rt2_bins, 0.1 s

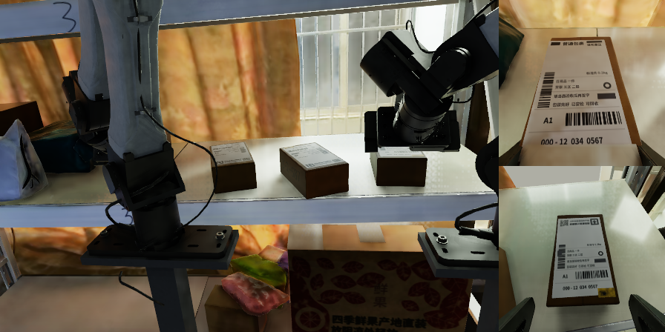R 225 -141 87, 81 -5 -58, -7 -100 0, 92. L 257 384 68, 83 13 -53, 13 -99 -4, 78. Camera -416 8 296, 92 18 -35, 17 -98 -8

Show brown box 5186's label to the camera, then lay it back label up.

0 128 128 128 128 128 128 0 128 129 121 128 129 129 51
